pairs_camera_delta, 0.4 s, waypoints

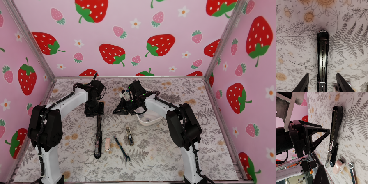R -125 110 880, -85 40 33, 51 49 71, 0. L -236 136 938, 0 58 81, 100 -8 6, 49. Camera 885, 0 -64 -77

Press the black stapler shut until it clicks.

R: position x=+9 y=-15 z=+23 rotation rx=-3.2 ry=-10.6 rz=+3.5 | L: position x=+0 y=+12 z=+2 rotation rx=-2.3 ry=-0.3 rz=+0.0 grip=+1
